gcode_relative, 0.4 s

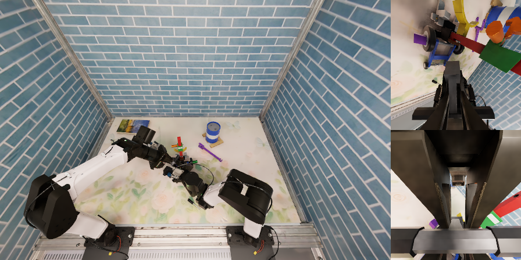R 297 39 128, 81 57 -12, 51 -59 62, 24. L 281 49 157, 6 -69 -72, 49 -61 62, 19. Camera -53 -58 801, 64 -1 -77, -1 -100 1

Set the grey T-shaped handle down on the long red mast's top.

T1 G91 G1 X4.2 Y-5.0 Z16.0 A5.0 B1.8 C-3.9 S0.0
T2 G91 G1 X4.4 Y19.4 Z27.3 A-0.9 B-5.7 C-5.9 S29.9
